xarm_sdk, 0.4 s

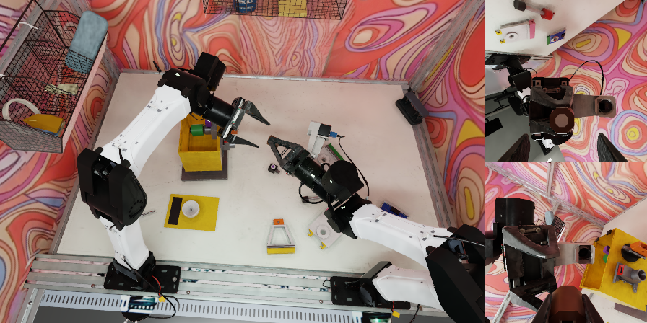R 299 -26 251, 64 76 9, 39 -22 -90, 23. L 312 10 267, -19 -88 -44, 80 -40 45, 58. Camera -87 24 853, 48 3 -88, 6 -100 0
right.set_servo_cartesian([298.9, -25.6, 250.6, -84.1, -25.6, -42.6])
right.set_gripper_position(218)
left.set_servo_cartesian([311.7, 9.6, 267.1, 134.4, 51.2, 25.1])
left.set_gripper_position(540)

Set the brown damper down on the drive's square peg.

right.set_servo_cartesian([298.4, -25.6, 250.8, -84.1, -25.6, -42.6])
right.set_gripper_position(0)
left.set_servo_cartesian([309.1, 9.9, 265.6, 134.8, 52.0, 25.2])
left.set_gripper_position(537)
